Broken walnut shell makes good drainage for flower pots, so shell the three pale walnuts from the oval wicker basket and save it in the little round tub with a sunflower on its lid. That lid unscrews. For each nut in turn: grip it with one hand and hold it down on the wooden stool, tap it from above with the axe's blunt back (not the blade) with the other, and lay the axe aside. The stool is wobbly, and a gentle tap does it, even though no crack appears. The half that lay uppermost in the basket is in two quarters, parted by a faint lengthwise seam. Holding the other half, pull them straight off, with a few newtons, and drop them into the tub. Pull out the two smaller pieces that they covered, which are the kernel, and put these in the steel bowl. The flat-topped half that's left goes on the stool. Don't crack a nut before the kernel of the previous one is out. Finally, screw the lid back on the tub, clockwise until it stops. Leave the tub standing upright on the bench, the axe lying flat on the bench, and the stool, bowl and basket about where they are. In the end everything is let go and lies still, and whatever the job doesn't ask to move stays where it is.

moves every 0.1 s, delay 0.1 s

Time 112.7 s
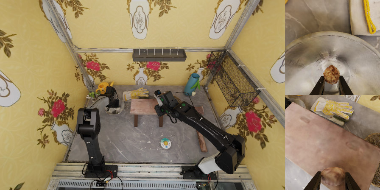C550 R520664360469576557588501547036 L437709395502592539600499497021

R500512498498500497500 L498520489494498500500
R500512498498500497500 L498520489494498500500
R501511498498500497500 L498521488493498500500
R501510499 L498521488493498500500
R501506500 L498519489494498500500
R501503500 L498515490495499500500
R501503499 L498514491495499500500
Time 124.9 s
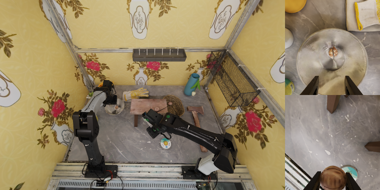C550 R509682326477595522576503565037 L436692390501594533600499499040

R458557487499507498500
R469553490500505498500
R477548492501504498500
R487534499502502499500
R492525503503501500500
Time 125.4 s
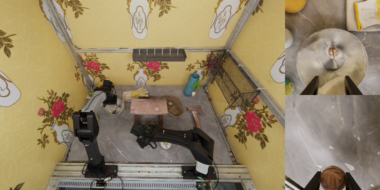C550 R495710317487598514578502563037 L436692390501594533600499499040

R499518504504501500500
R504516502503500498500
R504510502503500498500
R501505504503500499500
R500502504504500500500
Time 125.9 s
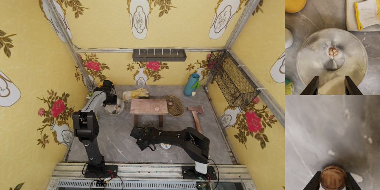C550 R495717316488598513578501562037 L436692390501594533600499499040

R501502504503500499500
R501502503503500499500
R502502503503500499500
R502502503503500498500
R502502503503500498500
R502502503503500498500
R502502503503500498500
R502502503503500498500
R502502503503500498500
R502501503
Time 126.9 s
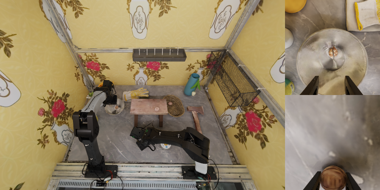C550 R495717316488598514578501562037 L436692390501594533600499499040

R502501503
R502501503
R502501502
R502501502
R502502502
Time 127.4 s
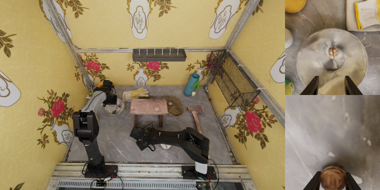C550 R495717317488598516578499562037 L436692390501594533600499499040

R502501501
R502501501
R502501501
R502501501
R502501501
R502501501
R502501501
R501501501500500500517
R501501501500500500517
R501501500500500500510
R499498500
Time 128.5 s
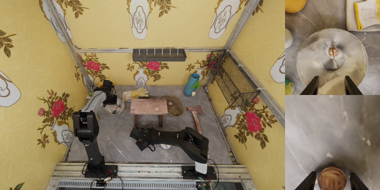C550 R495718317490598516578498562053 L436692390501594533600499499040

R498496500
R498496500
R498496500
R498496500
R503484497498500499500 L499495481496492503500
R508472494497499497500 L498491462493484507500
R510459498499500500500 L506482440490483512500
R510448503502500504500 L514475427490485515500
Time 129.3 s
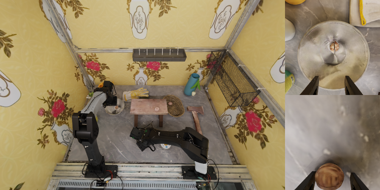C550 R497717316494599515578496562053 L436690384496595530600502506040

R526440509506502508500 L522472422489497516500
R541437514509504511500 L524474420487506516500
R562446517510506509500 L525478425485520514500
R573457515511507507500 L526481429483530512500
R576470514511507504505 L529487438483537507500
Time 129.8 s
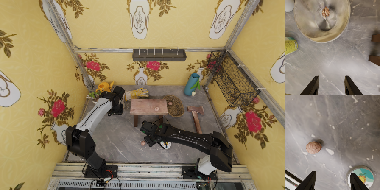C550 R512698320485596524582499557053 L450677356485596523598516494040

R576477513511507502505 L532491446483540503500
R574482518511508501506 L536497454483540499500
R573484521511509500500 L541500459484540496500
R569487526509510501500 L548503463485535493500
R565489529508510501500 L553504465486531490500
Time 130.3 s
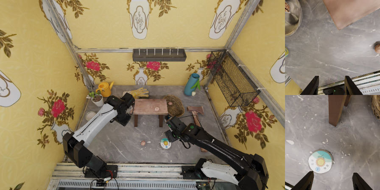C550 R545690327489592538592494540060 L465674338493599513583513445040

R561491535507511503505 L563513470490524490500
R557492538507510505505 L572522475492519490500
R557492542509510506500 L570538477495508493500
R558493545510510507500 L564549478496498496500
R559498542511509507500 L542552481497495500500
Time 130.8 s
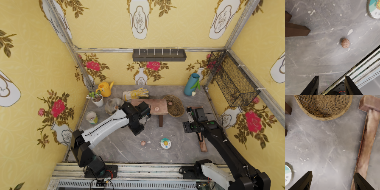C550 R577690339502590544599493510065 L489680324506600504563500422040

R559499540513509506500 L527550486498496502500
R545503534513507504500 L509541491498496504500
R532508528511505502500 L498534493497496505500
R512513518506501502500 L497523496497497504500
R501513512503498503500 L498516498497498504500
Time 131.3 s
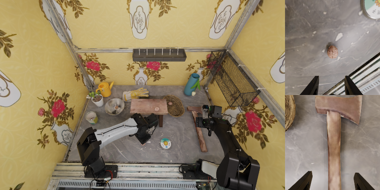C550 R600696347508588546599497490065 L495694318503600501564499423040

R497504509504497503500 L501510500498499503500
R497497509505497502500 L500509500498499503500
R497493509506498502500 L500509499498499503500
R497492508506497501500 L500509499498499503500
R497493507505497502500 L499508499498499503500
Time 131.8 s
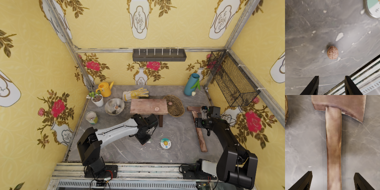C550 R600701349507589545599498490065 L495696318503600501565499424040

R497493507505498502500 L499509499498499503500
R496493507505498502500 L499509498498499503500
R497493507505498502500 L499509498498499503500
R497493507505498502500 L498509498497499503500
R497493506505498501500 L498509498497499504500
R496493506505498502500 L498508498498499504500
R496493506505498502500 L498508498498499504500
R497493507505497501500 L498509498498499503500
R497493507505498501500 L499508498497499503500
R497493506505498502500 L498509498497500503500
R497493506505498502500 L498508498498500504500
R496493506504498502500 L498508499498500504500
R496493506504498502500 L498508499498499504500
R497493506505498502500 L499508498498499503500
R497493506504498502500 L499508498498499503500
R496493506504497502500 L499508498497500503500
R496493506505498502500 L499508498497500503500
R497493506505498502500 L498508498497500504500
R497493506505498502500 L498508499498500504500
R497493506505498502500 L499508499498500503500
R500501521509498502500 L506519503500499501500
R504509537514499502500 L512529507501499498500
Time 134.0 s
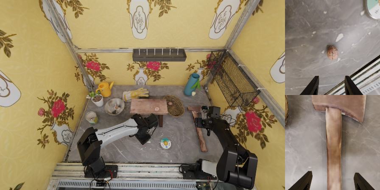C550 R600701349507589545599498490065 L495696318503600501565499424040

R505519537512499502500 L510538506
R504521532510500502500 L507541504499499501500
R501516526508500501500 L504537502
R499513524507500501500 L503533501499499502500
R498514518504499501500 L498529498498499504500
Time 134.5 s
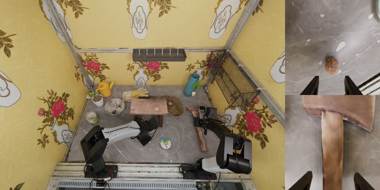C550 R602712357505587549599500490065 L497707319504600502565499424040

R498517511501500501500 L495527496497500505500
R497510507 L495521495497500505500
R497503506 L495516495497500504500
R497496507503499500491 L497511497497500503500
R497495507503499500491 L498510497498500503500
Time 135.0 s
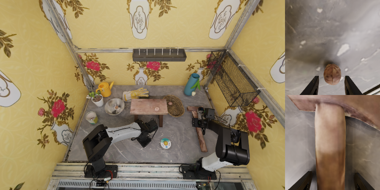C550 R602718358505588547599500489063 L496712318503600501565499424040

R497495506503499500482 L497510497498500504500
R497495506503499500482 L497510497498500504500
R497495506503499500482 L497510497497500504500
R497496506503499500482 L497510497497500504500
R499495506503500500482 L497510497497500504500
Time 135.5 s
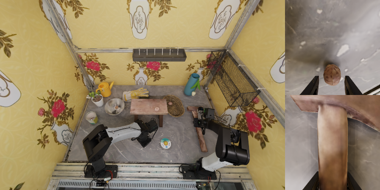C550 R602718359504588547599501490038 L496712318503600501565499424040

R499496506503500500491 L497509497498500503500
R499496506503500500491 L497509497498500503500
R501496505502500499491 L497507498498500503500
R503495504501501498490 L497507497498500503500
R503495504 L497507497498500503500
R503495504 L498506498
R503495504 L498506498
R502495504 L498506498
R502495504 L498506498
R503495504 L498506498
R502495504 L498506498
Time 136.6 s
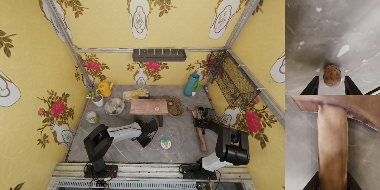C550 R602718359504588547599501490038 L496713318502600501565499424040

R503495504 L499505498
R503495504 L499502499
R502495504
R502495504
R503495504
R503495504
R503495504
R502495504
R503495504
R503495504
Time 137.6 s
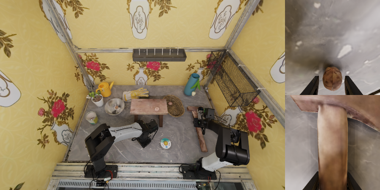C550 R602718359504588547599501490038 L496715318500600499565500424040

R502495504
R502495504
R502495504
R503495504
R503495504
R502495504
R502495504
R502495504
R503495504 L501500500500499499491
R502496504 L501500500500499499491
R502495504 L501500500500500499482
R503496504 L501500501501500500482
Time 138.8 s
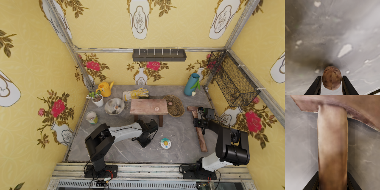C550 R602718359504588547599501490038 L495715318500600499566500425030

R503495504 L501500501501500500482
R502495504 L501500501501500500491
R502495504 L501500501500500499491
R503495504 L503486504502501499491
R503495504 L505472507504503498490
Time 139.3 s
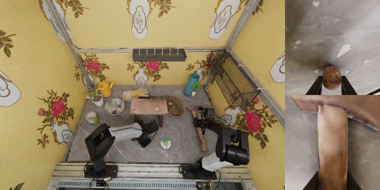C550 R602718359504588547599501490038 L496715318500600499565500424029

R502495504 L515451516513505489490
R502496504 L522436523521507481490
R503495504 L521427527527506474490
R503495504 L521425531530504470490
R502495504 L517426533530501469490
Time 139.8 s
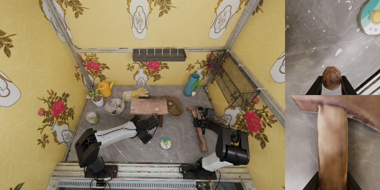C550 R602718359504588547599501490038 L502695322519597516562500422029

R502495504 L512429532528500469490
R502495504 L510427538527497469490
R502495504 L511421545526495467490
R503495504 L513419556527494466490
R503495504 L514419563528494466490
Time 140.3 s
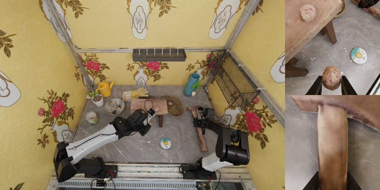C550 R602718359504588547599501490038 L505668334551574544565499424029

R502496504 L513428572530494468490
R502495504 L511434576532494470490
R502495504 L506462568528494477490
R503496504 L501488557523495483490
R503496504 L497515532513497492490
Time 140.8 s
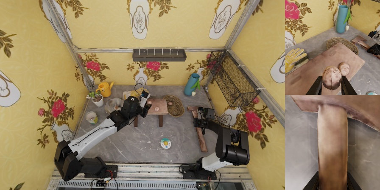C550 R602718359504588547599500490038 L506653360562541567574497433029

R502495504 L495526515505499498490
R502496504 L497513505505500499490
R503496504 L499498504506501497490
R502496504 L500490505507501496490
R502495504 L500489505507501496490
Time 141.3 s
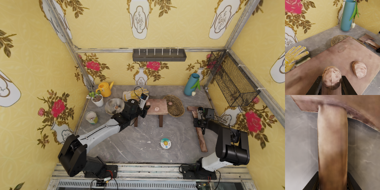C550 R602718359504588547599500490038 L505663365560541569576498435029

R502496504 L500491504506500497490
R503496504 L499493504505500498490
R503495504 L499493504505500498490
R502495504 L499493503505500498490
R502496504 L499493504505500498490
R502495504 L499493504505500498490
R503495504 L499493503505500498490
R503496504 L499493503505500498490
R502496504 L499493503505500498490
R502496504 L499493504505500498490
R503495504 L499493503505500498490
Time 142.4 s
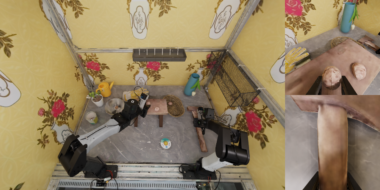C550 R602718359505588547599500490038 L505663365561539569576498435029

R503495504 L499494503505500498490
R502496504 L499494503504500498490
R502496504 L499494503504500498490
R503495504 L499494503504500498490
R502496504 L499494503504500498490
R502496504 L499494503504500498490
R502495504 L499494503504500498490
R503495504 L499494503504500498490
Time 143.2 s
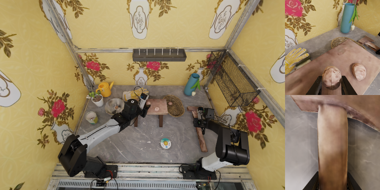C550 R602718359505588547599500490038 L505662365561539569576498435029

R502496504 L499495503503500498490
R502496504 L499495502
R503495504 L500496500
R502495504 L500498499
R502496504
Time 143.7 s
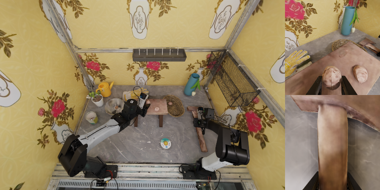C550 R602718359505588547599500490038 L505661366561536571576498435029

R503496504
R503496504 L500498499
R502496504 L500498499
R503468515508499498490 L500510499499501501490
R504440526515497496490 L500521499497501503490
R507408537525493487490 L499530497495501504490
R511378549537489477490 L498533497494500505490
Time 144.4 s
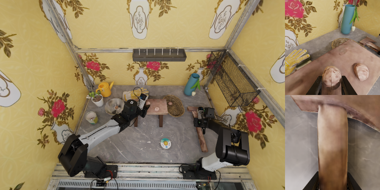C550 R602716358505589545599499490038 L505665366561537570576499435029

R499343559553481466490 L497536495493500505490
R487317563564475458490 L494545492490500508490
R462316552565469456490 L494544492490500508490
R444320540562466455490 L494544492489500509490
R428333528558465457490 L494544492488500509490
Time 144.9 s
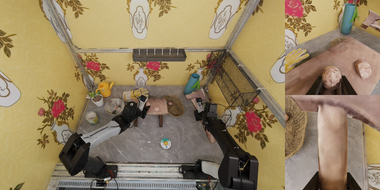C550 R595682366515564575593464512038 L505666366561535571576499435029

R419340519556464458490 L494543492487500510490
R418339513558465461490 L494544492487500510490
R419333509561467465490 L494544492487500510490
R429326504564472472490 L494543492487500510490
R437321500566477480490 L494543492487500510490
